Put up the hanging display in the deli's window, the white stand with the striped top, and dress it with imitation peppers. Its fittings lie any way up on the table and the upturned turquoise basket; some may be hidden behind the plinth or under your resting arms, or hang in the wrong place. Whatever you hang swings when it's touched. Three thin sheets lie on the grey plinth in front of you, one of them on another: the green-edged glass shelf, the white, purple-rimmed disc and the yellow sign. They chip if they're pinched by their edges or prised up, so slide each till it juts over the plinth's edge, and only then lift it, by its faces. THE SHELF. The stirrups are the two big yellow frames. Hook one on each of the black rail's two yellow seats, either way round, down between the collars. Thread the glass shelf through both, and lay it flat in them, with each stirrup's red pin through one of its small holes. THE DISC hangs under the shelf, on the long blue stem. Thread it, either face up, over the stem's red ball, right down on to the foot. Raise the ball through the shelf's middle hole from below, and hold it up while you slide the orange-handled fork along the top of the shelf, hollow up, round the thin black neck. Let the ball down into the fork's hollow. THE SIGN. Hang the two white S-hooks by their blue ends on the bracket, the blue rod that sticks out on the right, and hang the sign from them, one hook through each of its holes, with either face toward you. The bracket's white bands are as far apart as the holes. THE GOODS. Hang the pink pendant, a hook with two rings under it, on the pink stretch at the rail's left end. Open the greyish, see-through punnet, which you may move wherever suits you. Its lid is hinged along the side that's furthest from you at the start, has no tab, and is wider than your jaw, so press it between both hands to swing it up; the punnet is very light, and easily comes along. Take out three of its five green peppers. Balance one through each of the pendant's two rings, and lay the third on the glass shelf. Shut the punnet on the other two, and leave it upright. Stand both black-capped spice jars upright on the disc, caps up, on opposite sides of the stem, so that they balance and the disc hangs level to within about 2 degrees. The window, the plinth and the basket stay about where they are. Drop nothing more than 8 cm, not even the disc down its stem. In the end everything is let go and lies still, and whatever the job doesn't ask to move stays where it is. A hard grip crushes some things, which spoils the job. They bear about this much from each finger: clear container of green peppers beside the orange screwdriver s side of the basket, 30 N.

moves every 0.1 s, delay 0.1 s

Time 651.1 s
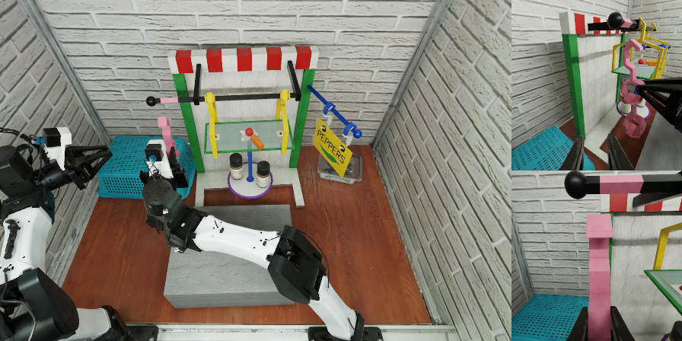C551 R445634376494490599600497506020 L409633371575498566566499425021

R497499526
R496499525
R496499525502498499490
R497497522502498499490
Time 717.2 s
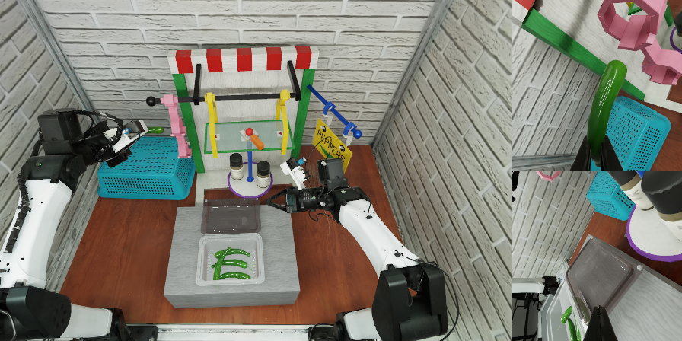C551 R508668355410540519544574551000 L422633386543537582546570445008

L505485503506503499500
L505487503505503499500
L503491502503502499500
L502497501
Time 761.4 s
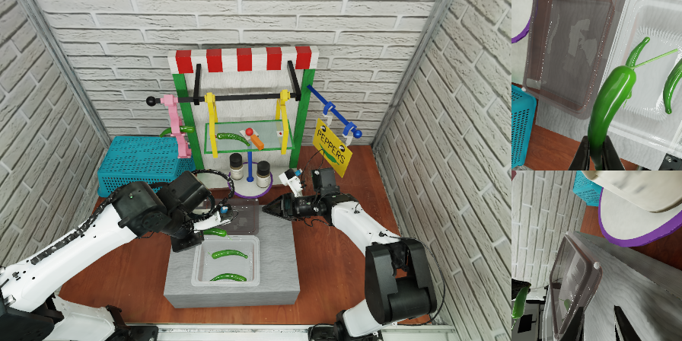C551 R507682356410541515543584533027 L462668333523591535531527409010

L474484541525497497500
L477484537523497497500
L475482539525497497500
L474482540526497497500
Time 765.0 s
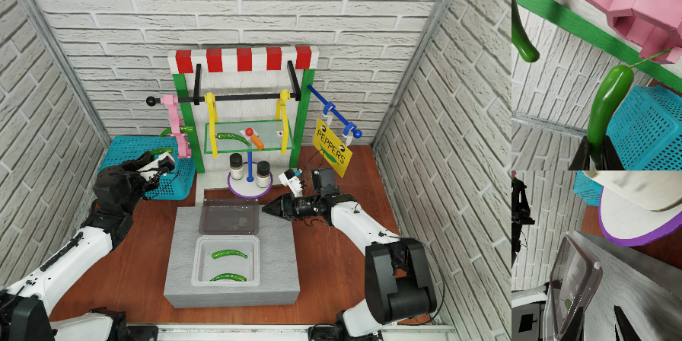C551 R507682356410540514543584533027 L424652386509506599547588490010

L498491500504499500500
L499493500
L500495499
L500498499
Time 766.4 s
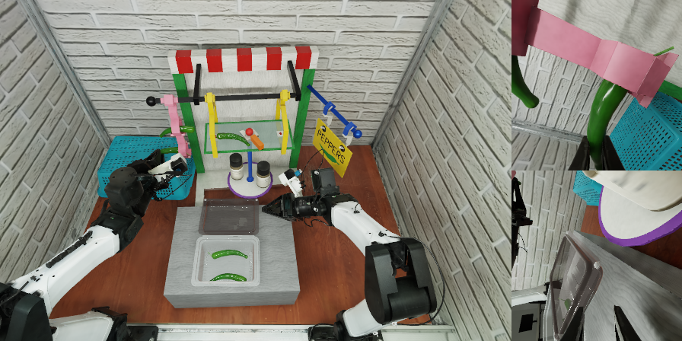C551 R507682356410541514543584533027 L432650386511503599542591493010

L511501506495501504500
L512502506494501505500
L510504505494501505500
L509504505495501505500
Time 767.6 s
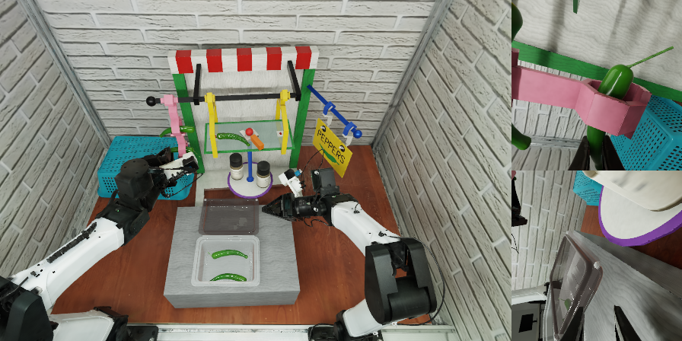C551 R507682356410541514543584533027 L439649387514511598533593485010

L506503504496501504500
L505504504497501503500
L503505504497500502500
L503506504
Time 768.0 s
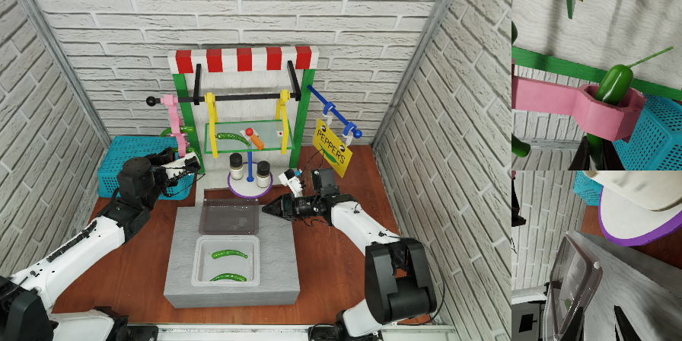C551 R507682356410541514543584533027 L440649387514513598530594483010

L503508504
L504509504
L504510503
L504512503
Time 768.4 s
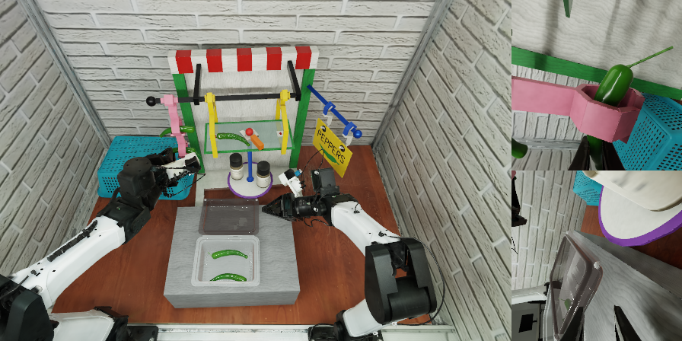C551 R507682356410541514543584533027 L440650387514513598530594483010

L503511503
L503511503
L503510503
L503510503
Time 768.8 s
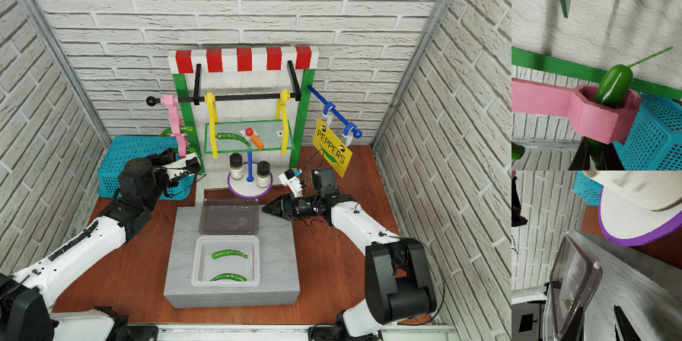C551 R507682356410541514543584533027 L440650387514513598530594483010

L503510503
L502509502
L501506501
L500503500
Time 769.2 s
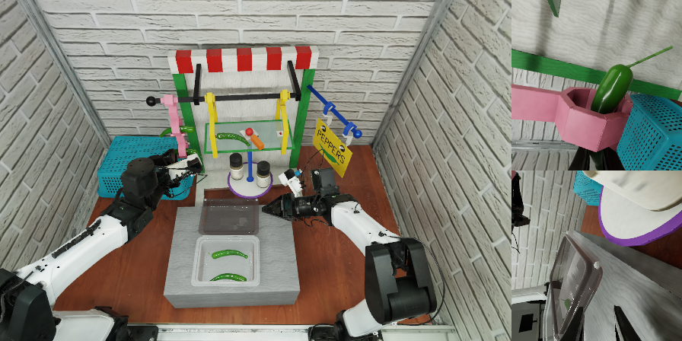C551 R507682356410541514543584533027 L441652388514514598529594482010

L500503500
L500503500
L501502500
L500502500
L500502500
L500502500
L500502500
L500502500
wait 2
L500502500499500500514
L500502500499500500507
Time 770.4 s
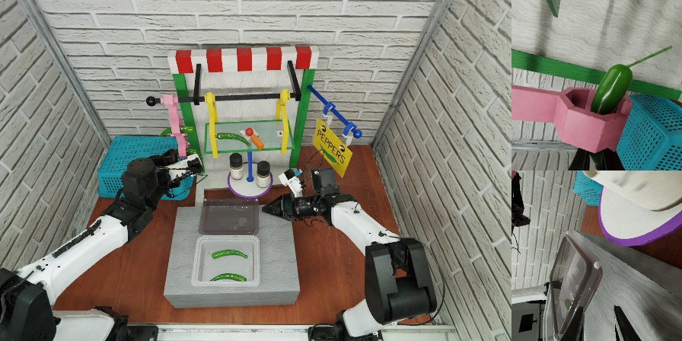C551 R507682356410541514543584533027 L441652388514514598529594482012

hold
L500497499
L500496499
L500496500
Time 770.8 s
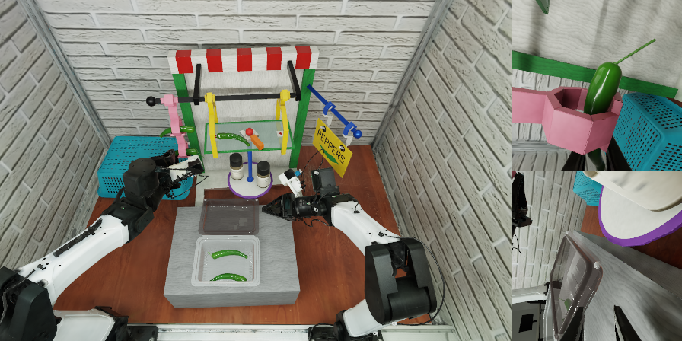C551 R507682356410541514543584533027 L441654388514516598529594480018

L500495500
L500496500502500500508
L500496500502500500508
L500496500501500500505
L500496500
L500496500
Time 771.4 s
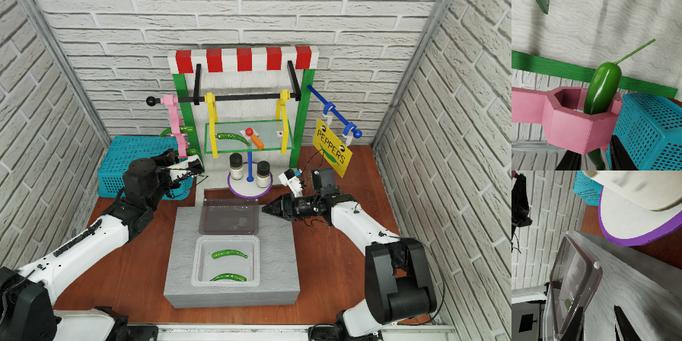C551 R507682356410541514543584533027 L441654388514516598529594480025

L500496500
L500497500501500500521
L500498500501500500521
L500498500501500500511
L500498500
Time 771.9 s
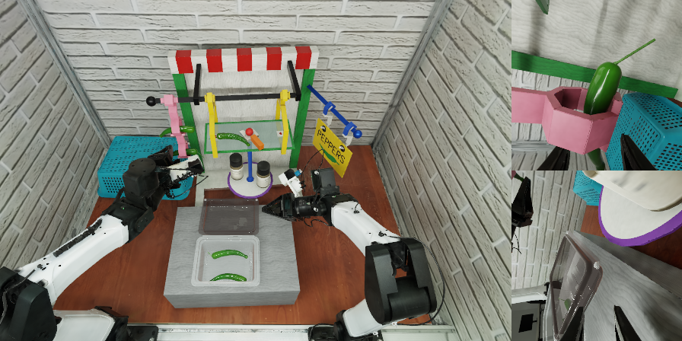C551 R507682356410541514543584533027 L441654388514516598529594480045

hold
hold
hold
hold
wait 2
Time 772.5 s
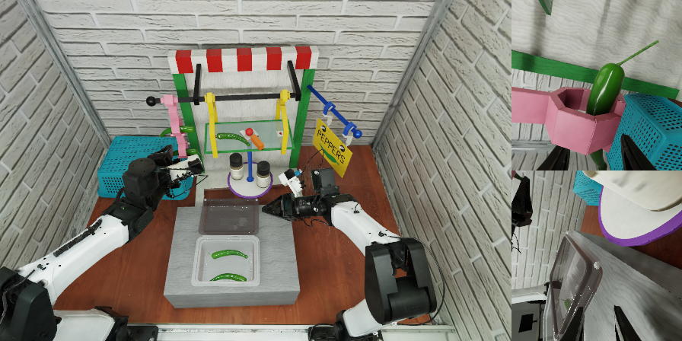C551 R507682356410541514543584533027 L441653388514515598529594481045

hold
R498496497502498500500 L499500494
R496493495505497500500 L499499490
R493492495505497501500 L498498486
R492491496505498501500 L497498484
R491491498504499501500 L495501481
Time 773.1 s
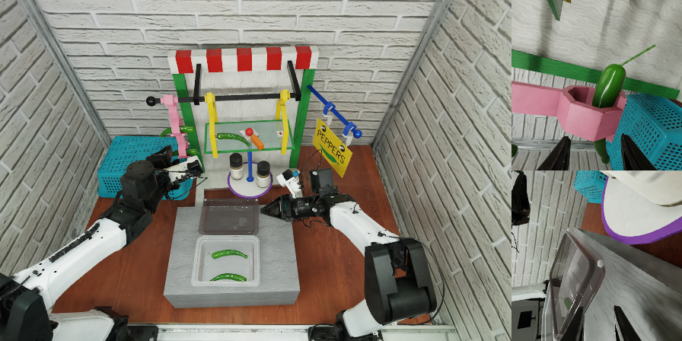C551 R505682355409541512542583535027 L441651385514512598530594484045

R491492499504500501500 L493505478
R491493500 L488506472496500501500
R492493500 L484505468496500501500
R493493500 L474506471496500501500
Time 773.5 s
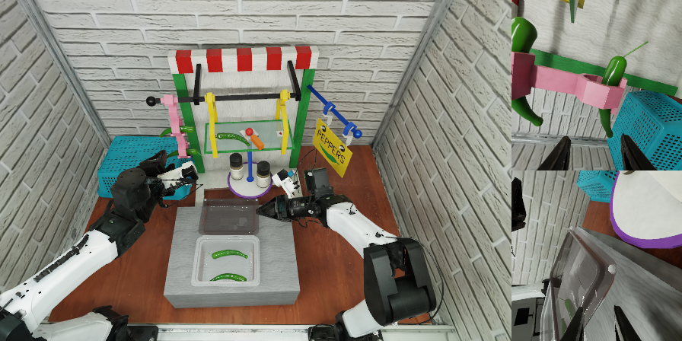C551 R502682354409540512542583538027 L439649378515511598530594485045

R493493501 L465507477496500501500
R495493501 L469512486495500502500
R495493501 L469515488494501502500
R494494501 L470515487493504502500
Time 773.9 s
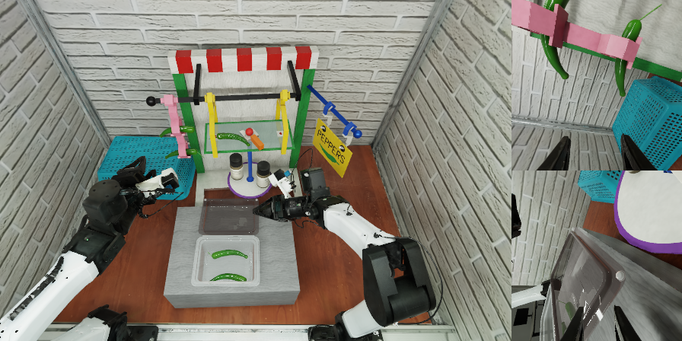C551 R500682354409540512542582538027 L428646371511509599531594488045

R494494500 L472515488493504502500
R497487500507499502500 L486512491494504501500
R500480500514497502500 L502514496494506501500
R501473499520494503500 L507517499494506501500
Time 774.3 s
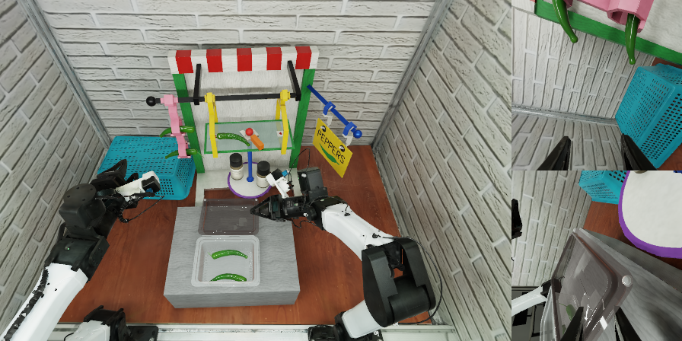C551 R498681354409540512541582540027 L418645368511510599530595488045

R502466498525493504500 L504516500494504501500
R502464496527492505495 L503515500495503500500
R501463493527491505495 L503513500495502500500
R501464491528491505500 L501512500495501500500
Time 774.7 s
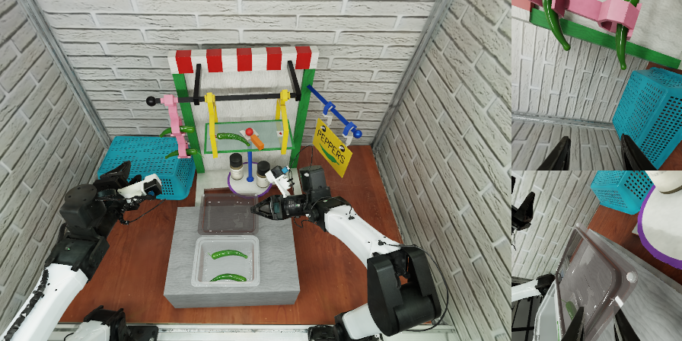C551 R499676353408537514538573557024 L420647367514511598529594485045

R502466489528491505500 L500508500497500500500
R502468487528491505500 L500505500
R502471484527491505500
R503475482526492504500
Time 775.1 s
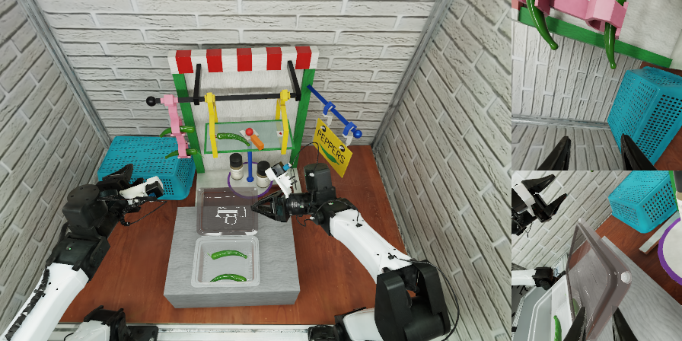C551 R499668350406531515531558576023 L420649367515515598529594482045

R502476481526492504500
R502478479527492504495
R501479478527493504495
R502482477527493504500
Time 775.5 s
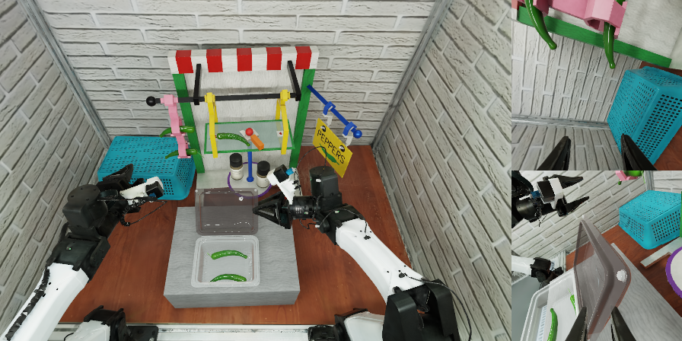C551 R500663345404525515524539589020 L420650367515515598529594482045

R501483476527493505500
R500485475527493504500
R499487475527494504500
R499489475528494503500
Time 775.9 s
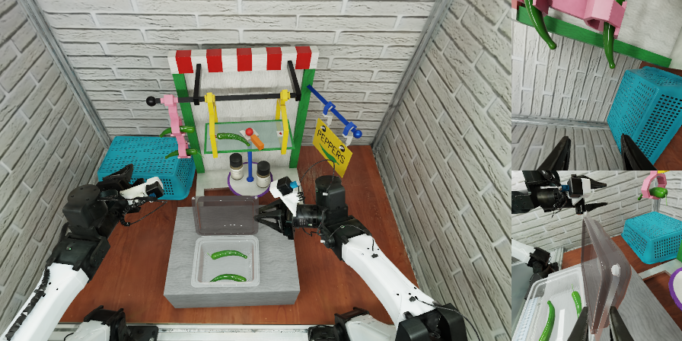C551 R500660338403519515518514597018 L420650367515515598529594481045

R500491476528495502500
R501493478528496501500
R501496479527497500500
R501500480527497499500
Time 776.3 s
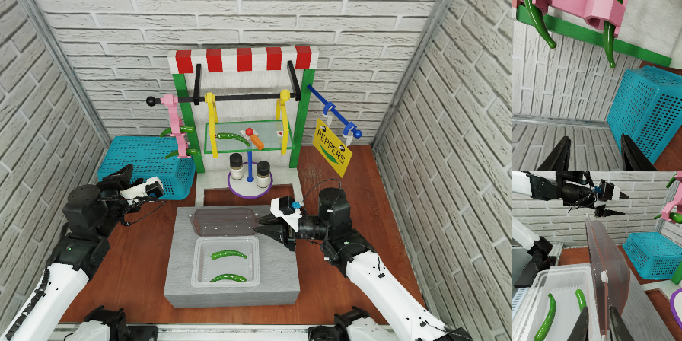C551 R500659331402515513512492599018 L420650367514515598529594482045

R501502481527498498500
R501505482527498498500
R501507483527498497500
R502509485526498497500
